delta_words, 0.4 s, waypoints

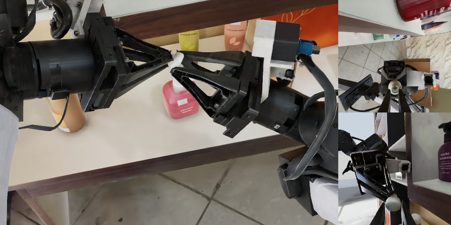R -11 399 339, -87 -43 22, 23 4 97, 20. L -40 382 335, 84 38 39, 43 -90 -6, 9. Camera 759, -6 82 56, 100 7 0

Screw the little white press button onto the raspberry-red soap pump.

R right 1 down 1 away 2 cw 1 tipleft 1 close 20 L down 1 away 1 tipaway 1 open 18
